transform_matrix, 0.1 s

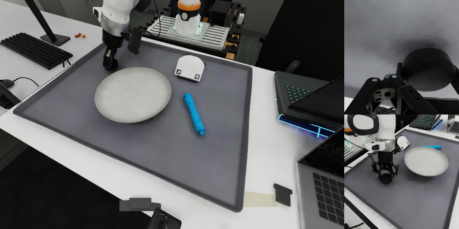R 522 -179 24, 16 -39 -91, 91 41 -1, 68. Camera 900 303 421, -51 -22 -83, -42 91 2
matrix: -0.376 0.912 0.164 0.522 0.824 0.410 -0.390 -0.179 -0.423 -0.011 -0.906 0.024; gripper: 0.068

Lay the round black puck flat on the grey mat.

matrix: -0.371 0.913 0.172 0.533 0.823 0.408 -0.394 -0.183 -0.430 -0.005 -0.903 0.017; gripper: 0.028
